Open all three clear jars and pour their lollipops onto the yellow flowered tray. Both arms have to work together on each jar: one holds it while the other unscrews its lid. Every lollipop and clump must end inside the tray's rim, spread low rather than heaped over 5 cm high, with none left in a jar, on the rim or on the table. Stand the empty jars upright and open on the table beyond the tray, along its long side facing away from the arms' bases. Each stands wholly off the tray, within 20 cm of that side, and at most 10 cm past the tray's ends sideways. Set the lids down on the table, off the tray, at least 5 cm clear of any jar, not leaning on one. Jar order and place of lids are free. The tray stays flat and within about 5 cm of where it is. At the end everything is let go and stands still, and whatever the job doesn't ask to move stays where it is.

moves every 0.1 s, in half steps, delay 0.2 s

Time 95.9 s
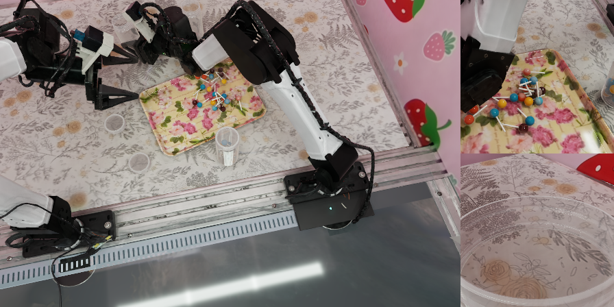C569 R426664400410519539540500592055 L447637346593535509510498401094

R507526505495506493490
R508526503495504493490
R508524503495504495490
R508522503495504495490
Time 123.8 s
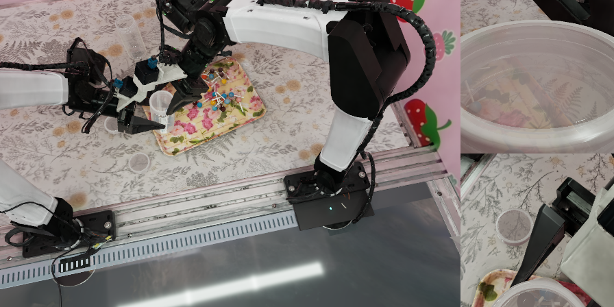C569 R460640331438567460438488577056 L460656333594532490489503401054

R503480484491486502490 L503484482490506490490
R503474486493492505490 L504484480488504490490
R501472486493496505490 L504486480488504490490
R503480486491496502490 L504486480488504490490
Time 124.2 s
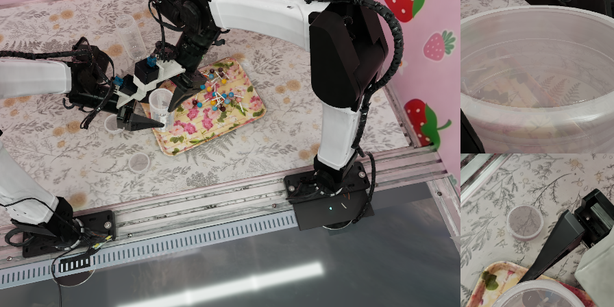C569 R459638332443568454428487569056 L459656334594532487484505401054

R507488483490498498490 L505486483488504490490
R509492483488498498490 L505488485488502490490
R512496482489498496490 L504490489491502492490
R511496484489498496490 L501492494495500495490
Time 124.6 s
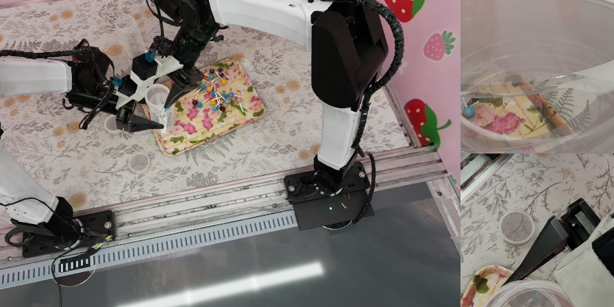C569 R458636332442567455428483568056 L460656332594530485483503401054

R511498484489498496490 L501494496
R508498487491500496490 L500496498
R506500489494500497490
R503500492
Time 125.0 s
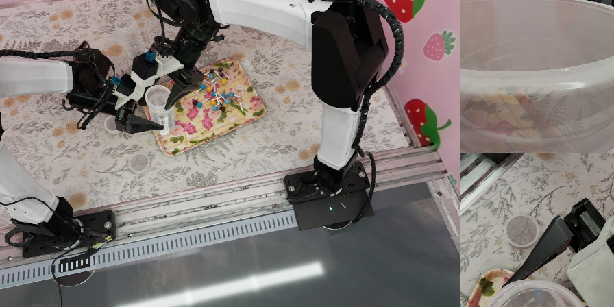C569 R459635331442566452428485567056 L460654331595527484483500401054

R503500496
hold
hold
hold
